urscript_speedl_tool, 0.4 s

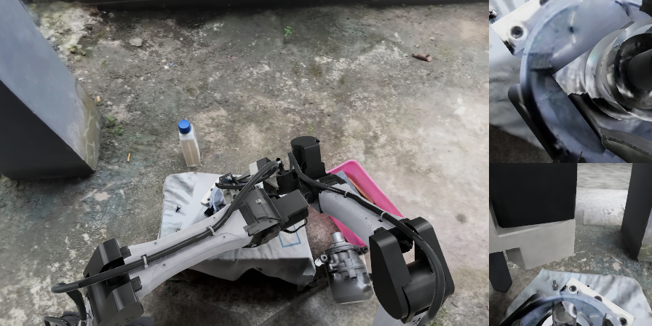R 2 681 298, -98 17 -13, -13 0 99, 49. L -2 708 231, -21 90 37, 89 2 46, 9. Camera 1085, 2 87 49, 100 -2 0

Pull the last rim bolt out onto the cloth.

speedl(in_tool([0.000, 0.000, 0.000, 0.00, 0.00, 0.00]), a=5) # right
rq_move(241) # right
speedl(in_tool([0.053, -0.051, -0.078, -0.18, -0.20, -0.11]), a=5) # left
rq_move(255) # left
